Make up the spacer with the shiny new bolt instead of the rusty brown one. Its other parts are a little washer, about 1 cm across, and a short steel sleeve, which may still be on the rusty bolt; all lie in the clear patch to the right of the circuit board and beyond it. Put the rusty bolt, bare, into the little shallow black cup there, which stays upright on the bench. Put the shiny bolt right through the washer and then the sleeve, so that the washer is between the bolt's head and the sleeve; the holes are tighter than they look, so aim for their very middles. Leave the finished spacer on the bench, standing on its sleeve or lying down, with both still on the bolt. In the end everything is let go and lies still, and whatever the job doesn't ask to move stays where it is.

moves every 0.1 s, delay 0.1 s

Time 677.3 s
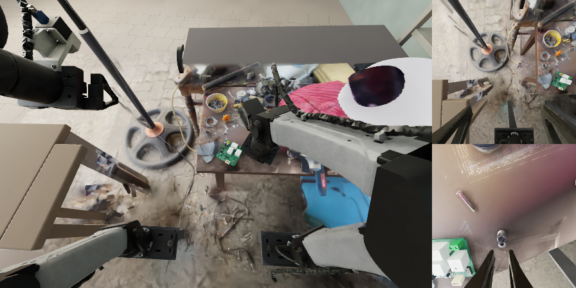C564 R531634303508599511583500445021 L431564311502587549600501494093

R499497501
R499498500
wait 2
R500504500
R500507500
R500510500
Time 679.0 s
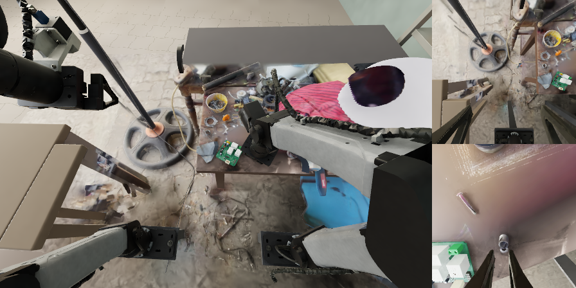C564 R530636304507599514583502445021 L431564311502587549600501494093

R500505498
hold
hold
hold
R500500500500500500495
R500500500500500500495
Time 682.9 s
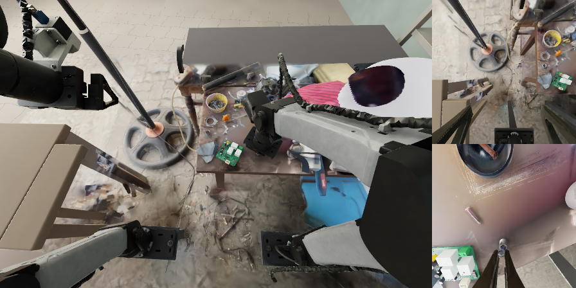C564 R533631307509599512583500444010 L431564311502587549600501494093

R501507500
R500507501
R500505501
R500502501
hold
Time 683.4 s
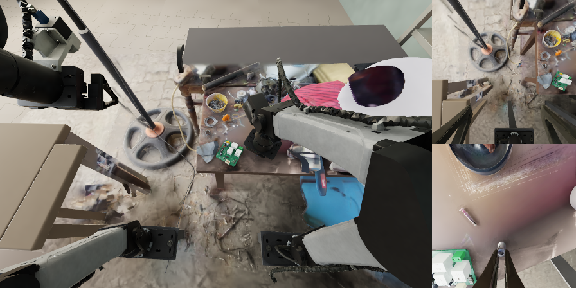C564 R534634307509599512583499444010 L431564311502587549600501494093

hold
hold
hold
hold
hold
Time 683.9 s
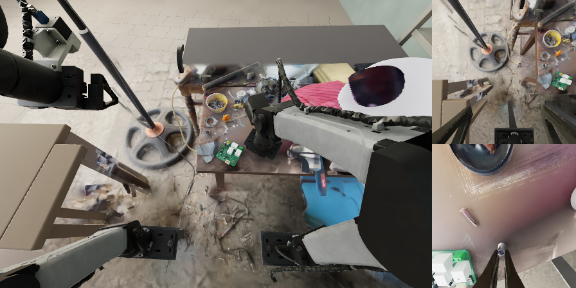C564 R534634307508599512583500445010 L431564311502587549600501494093

hold
R499500500500500500514
R500500500500500500512
R500500500500500500507
hold
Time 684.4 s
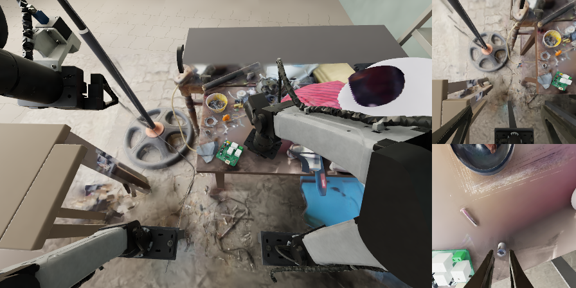C564 R534634307508599512584500445022 L431564311502587549600501494093

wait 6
R499494502501500501500
R498489505503500501500
R498484506503500501500
R497479507504500501500
R497474509503498501500
R497470510503496502500
R496474518497485504500
R496481524491476506500
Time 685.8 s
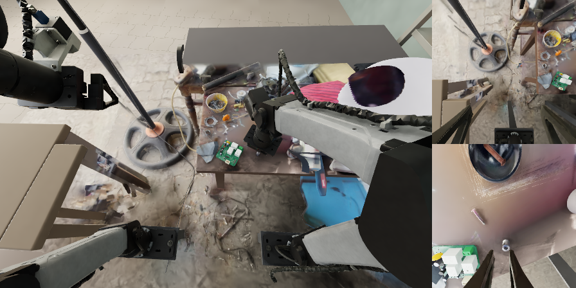C564 R533629310507599513585501447022 L431564311502587549600501494093

R495489529484468506500
R494499525479463505500
R494511513478464503500
R495517505481468503500
R497519494485478502500
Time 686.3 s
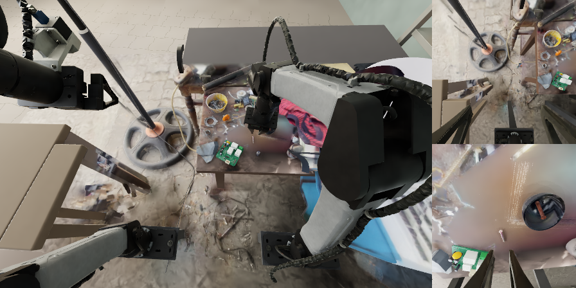C564 R531628324499600498598500479022 L431564311502587549600501494093

R499518490490487501500
R499509491494494501500
R499503495497497501500
R499502496498498501500
R499502496
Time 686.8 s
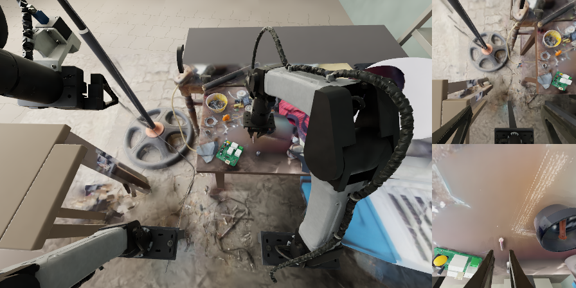C564 R531634323500599489600500493022 L431564311502587549600501494093

R499502496
R499501496
R499501497
R500501497
R500501497
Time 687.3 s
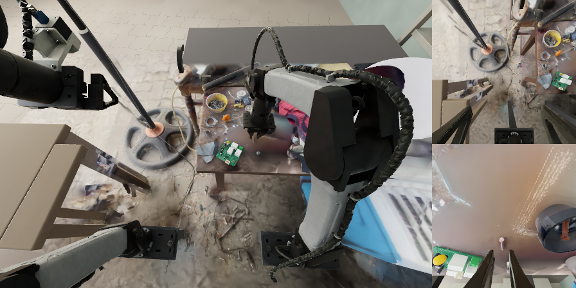C564 R531634323499599488600500494022 L431564311502587549600501494093

R500501497
R500500498
R500500499
hold
hold
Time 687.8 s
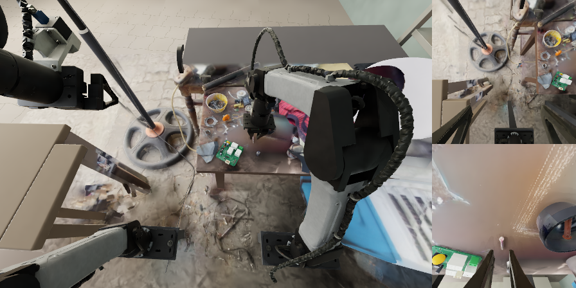C564 R531634322499599487600500494022 L431564311502587549600501494093

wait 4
R500502501
R499505501
R499508501
R499510501
R499512501500499500500
R499510501
R499507502
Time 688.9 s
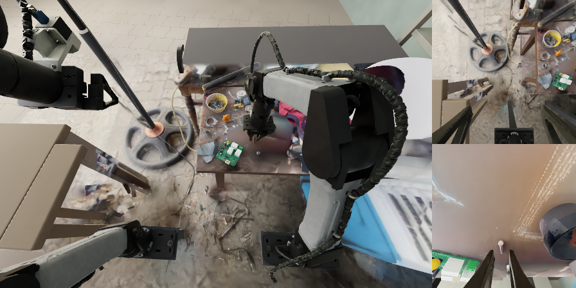C564 R531636322499599486600500494022 L431564311502587549600501494093

R499504502
R500502502
R500502502
R500502501
R499502501
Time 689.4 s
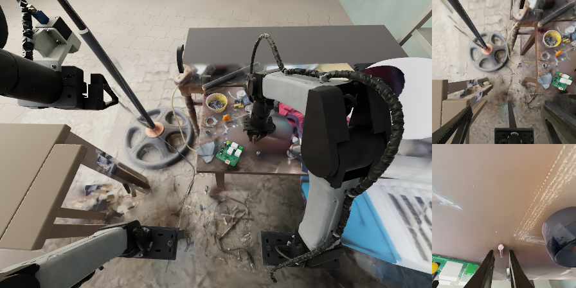C564 R531637322499599486600500494022 L431564311502587549600501494093

hold
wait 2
R500500501501500500495
R500500501501500500495
R500500501501500500494
R500501501501500500494
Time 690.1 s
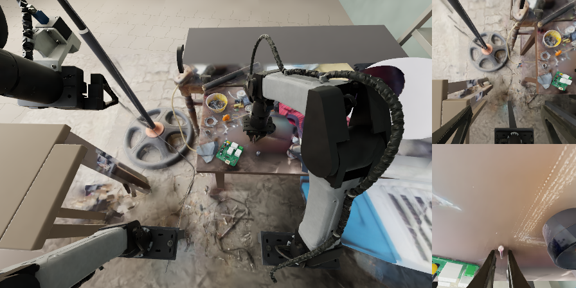C564 R531638322499599486600500495018 L431564311502587549600501494093

R500501501501500500494
R500500500501500500495
R500500500501500500495
R500500500500500500495
R500501500500500500495
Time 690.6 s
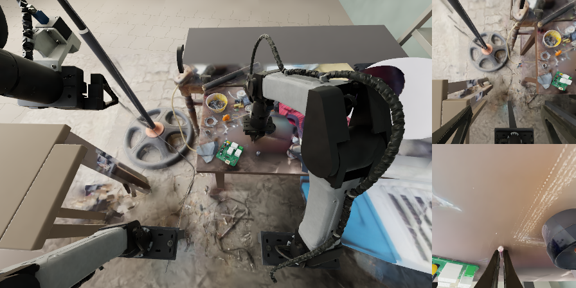C564 R531638322500599486600500495007 L431564311502587549600501494093

R500500500500500500495
hold
hold
hold
R499500500500500500507
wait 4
R499487502501500501500
R499473504502500501500
R498464504509502501500
R498455504515503500500
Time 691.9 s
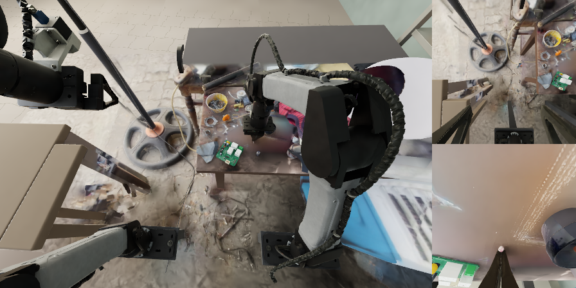C564 R531637322499599487600500495002 L431564311502587549600501494093

R498457500522505499500
R498463499527506498500
R499474499530508497500
R500480503531509496500
R500482507532510495500
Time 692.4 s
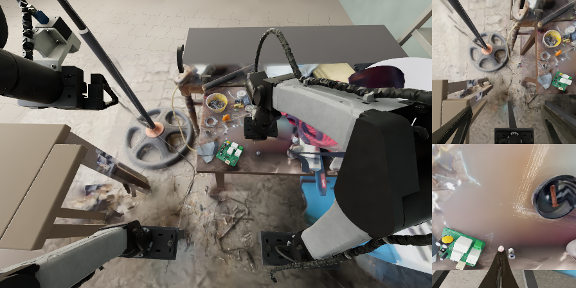C564 R530628316499600508600501492002 L431564311502587549600501494093

R500480510533510495500
R500479512535511495500
R501477512535511495500
R501476512536512495500
R501475512536512496500
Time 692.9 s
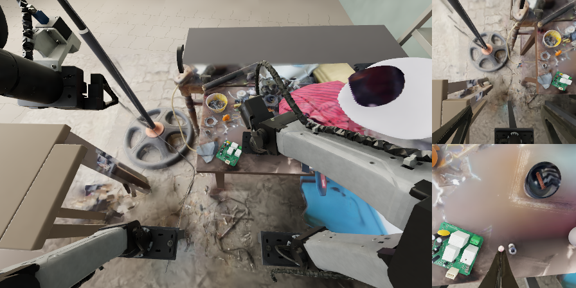C564 R529628310507593537599497487002 L431564311502587549600501494093

R501475511536513496500
R501474512537513496500
R501473512537513496500
R501472512538513496500
R501470511538514496500
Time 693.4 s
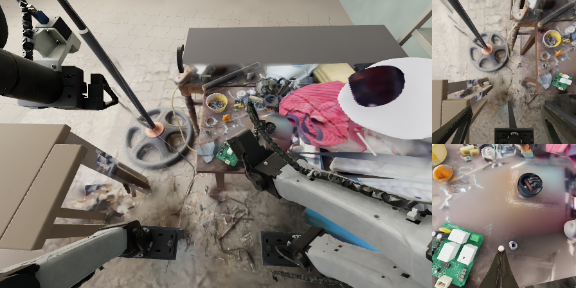C564 R528629306517575563598493481002 L431564311502587549600501494093

R501469510539514497500
R501470509537514498500
R502474507535513497500
R502476506532513498500
R501477505530512499500
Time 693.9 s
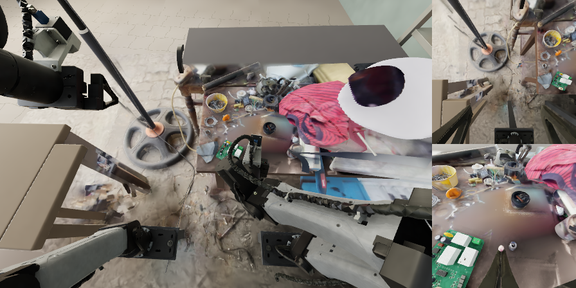C564 R527628305527549583596491474002 L431564311502587549600501494093

R500478505527511501500
R500481505525510502500
R500484505520508503500
R501486505516507503500
R500487506512506504500
